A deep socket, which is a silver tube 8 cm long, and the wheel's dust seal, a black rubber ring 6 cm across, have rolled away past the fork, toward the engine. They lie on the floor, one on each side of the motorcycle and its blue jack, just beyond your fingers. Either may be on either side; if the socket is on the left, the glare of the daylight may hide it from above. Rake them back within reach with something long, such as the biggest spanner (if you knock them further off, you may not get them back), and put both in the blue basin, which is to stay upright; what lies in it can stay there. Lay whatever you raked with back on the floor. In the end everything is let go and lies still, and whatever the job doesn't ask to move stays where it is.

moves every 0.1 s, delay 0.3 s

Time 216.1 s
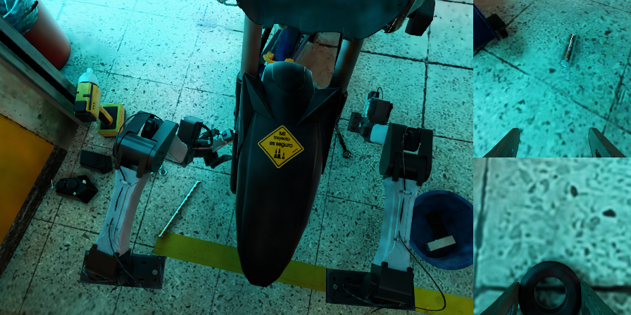C573 R607789372511585551598500478059 L487773343571568520528499404070

R520459483505497499490
R523466477504497500490
R523469475503496500490
R521467477504495500490
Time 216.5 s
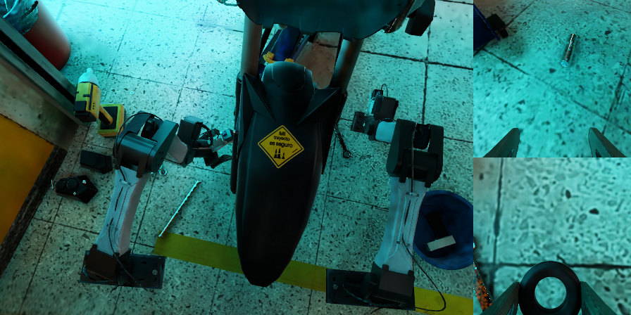C573 R608780368511586550598499479059 L487773343571568520528499404070

R520465480506495500490
R519465481506494499490
R519467479506494500490
R519469478505494500490
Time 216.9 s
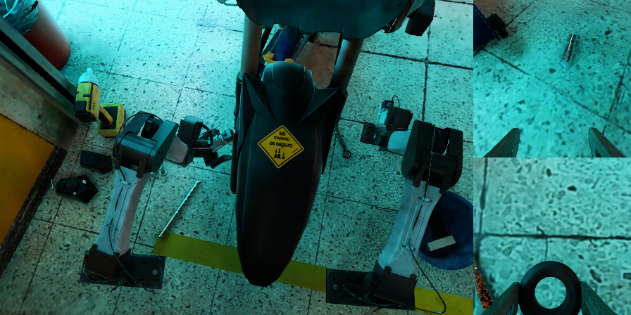C573 R613777356510587549598499481059 L487773343571568520528499404070

R519470477505494500490
R519470477506494499490
R518469477506494499490
R518469477506494499490
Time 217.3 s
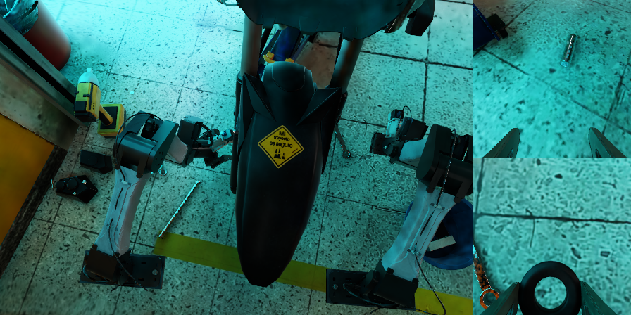C573 R618773346508587549599500484059 L487773343571568520528499404070

R518468478506494499490
R518467478506494499490
R517466478506494499490
R516466478507494499490
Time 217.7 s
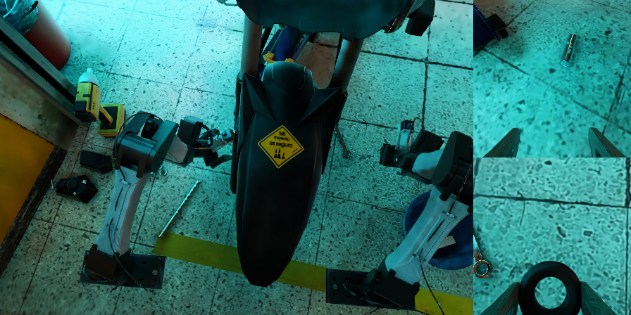C573 R623769335506587549599501486059 L487773343571568520528499404070

R516466476506494499490
R515467475506494499490
R515468475505494499490
R514469474505493500490
